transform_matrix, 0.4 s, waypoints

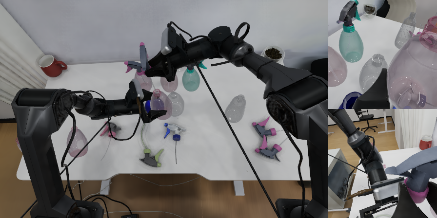R 411 92 346, -4 93 -38, 99 -1 -14, 29. L 380 80 175, 24 -90 -37, -93 -32 16, 75. Camera 2 -1 850, 47 9 -88, 0 -100 -10
right matrix: 0.134 0.990 -0.039 0.411 0.378 -0.015 0.926 0.092 0.916 -0.139 -0.377 0.346; gripper: 0.029
left matrix: 0.264 -0.934 0.240 0.380 -0.303 -0.317 -0.899 0.080 0.916 0.164 -0.367 0.175; gripper: 0.075

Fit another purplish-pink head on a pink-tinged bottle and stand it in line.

right matrix: 0.179 0.982 -0.057 0.404 0.357 -0.011 0.934 0.083 0.917 -0.187 -0.352 0.322; gripper: 0.000
left matrix: 0.264 -0.934 0.240 0.383 -0.303 -0.317 -0.899 0.081 0.916 0.164 -0.367 0.198; gripper: 0.036
